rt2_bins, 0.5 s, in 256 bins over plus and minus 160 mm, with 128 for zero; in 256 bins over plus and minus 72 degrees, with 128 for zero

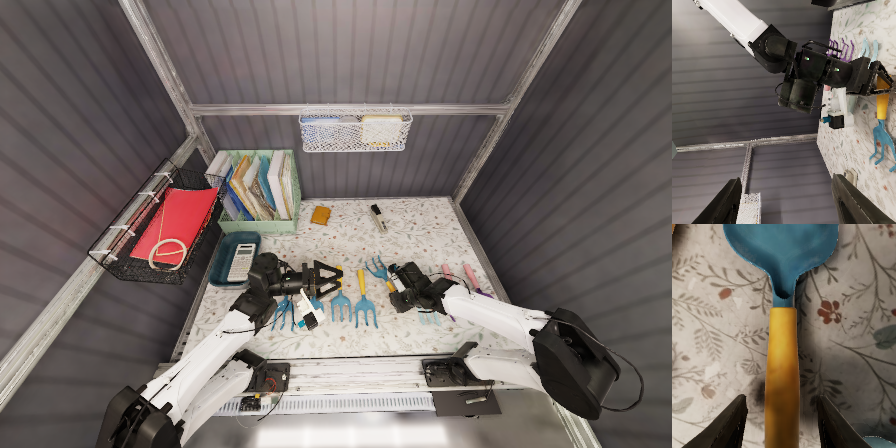R 223 -170 23, 31 14 -94, 39 -92 0, 50. L 194 56 258, 9 -99 -6, 2 6 -100, 67. Camera -50 59 796, 63 -1 -78, -2 -100 -1

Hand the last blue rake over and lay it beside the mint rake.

0 128 128 122 127 128 128 243 128 128 128 128 128 128 69
